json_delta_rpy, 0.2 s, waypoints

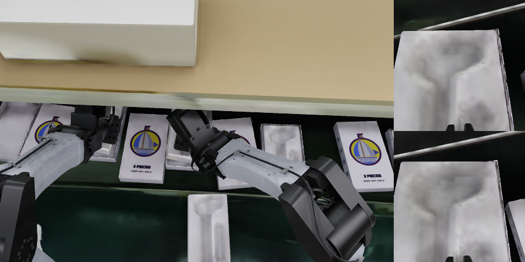R 404 40 75, 65 17 -74, -4 -97 -26, 10. L 420 279 83, 63 17 -76, -8 -96 -28, 10. Camera -23 2 857, 48 3 -88, 5 -100 -1

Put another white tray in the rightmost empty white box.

{"right": {"position": {"x": 5.2, "y": -6.3, "z": -3.0}, "rotation": {"roll": 0.1, "pitch": 0.0, "yaw": 0.3}, "grip": 0.07}, "left": {"position": {"x": 6.5, "y": -5.9, "z": -4.5}, "rotation": {"roll": -1.3, "pitch": -1.7, "yaw": 0.9}, "grip": 0.07}}
